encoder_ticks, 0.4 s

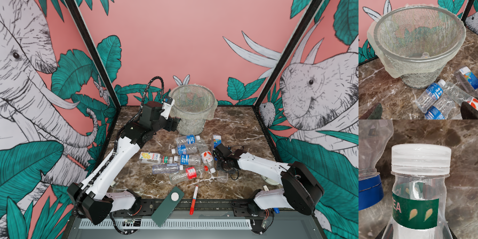R joints 38 79 39 -41 12 53, 205 -191 26, 24 -8 -97, -28 -96 1, 51. L joints -34 73 81 -37 0 0, 338 112 342, 76 -44 -49, -50 -87 0, 82. Camera -134 71 877, 65 0 -76, 0 -100 0
2482,2945,2489,1579,2184,2646,51,1662,2873,2966,1628,2047,2049,82

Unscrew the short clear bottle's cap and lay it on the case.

2518,2867,2587,1405,2196,2668,9,1661,2826,2870,1724,2110,2163,72
